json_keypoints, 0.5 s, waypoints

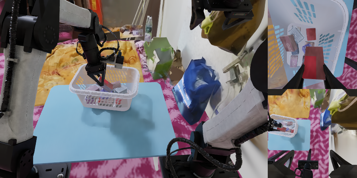R 269 -271 410, 45 1 -89, 0 -100 0, 94. L 369 55 135, -22 -23 -95, -98 5 21, 42. Camera -166 -11 576, 73 -10 -67, -9 -99 5
{"right": {"points": [214.9, -272.0, 517.4, 268.7, -214.3, 410.5, 269.2, -328.3, 410.0]}, "left": {"points": [395.4, 83.0, 248.6, 338.8, 56.6, 141.6, 399.3, 53.4, 128.3]}}

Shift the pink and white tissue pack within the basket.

{"left": {"points": [389.3, 108.3, 258.3, 402.5, 53.1, 148.4, 438.0, 101.8, 144.8]}}
